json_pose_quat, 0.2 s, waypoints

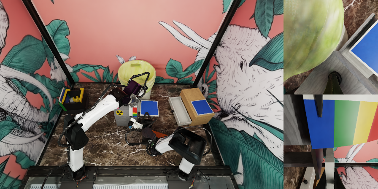R 315 -93 168, 100 -4 0, 0 -1 100, 9. L 404 -6 231, 63 -16 -76, -68 -58 -44, 0. Camera -122 -35 904, 63 -3 -77, -1 -100 3
{"right": {"position": [0.315, -0.093, 0.168], "rotation": [0.506, 0.512, 0.490, 0.492], "gripper": 0.009}, "left": {"position": [0.404, -0.006, 0.231], "rotation": [0.087, -0.824, 0.448, -0.336], "gripper": 0.000}}

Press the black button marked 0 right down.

{"right": {"gripper": 0.000}, "left": {"position": [0.405, -0.006, 0.197], "rotation": [0.088, -0.829, 0.455, -0.314]}}
